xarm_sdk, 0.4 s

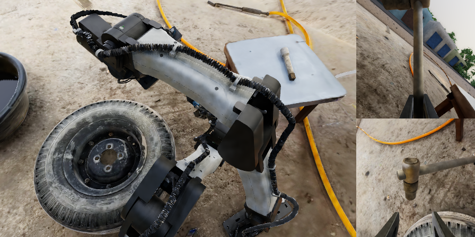R 448 -137 264, 53 -49 -69, -84 -27 -46, 44. L 383 -263 174, 99 -12 7, -14 -74 66, 13. Camera 40 1 668, 47 -25 -85, -48 -88 -1
right.set_servo_cartesian([447.7, -137.4, 264.3, -146.1, -34.1, -92.9])
right.set_gripper_position(398)
left.set_servo_cartesian([383.2, -262.7, 174.4, 83.5, -48.6, 88.1])
left.set_gripper_position(120)

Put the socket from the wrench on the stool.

right.set_servo_cartesian([447.2, -140.1, 276.7, -143.6, -33.3, -94.6])
right.set_gripper_position(401)
left.set_servo_cartesian([383.0, -264.1, 171.2, 84.0, -49.8, 86.8])
left.set_gripper_position(0)
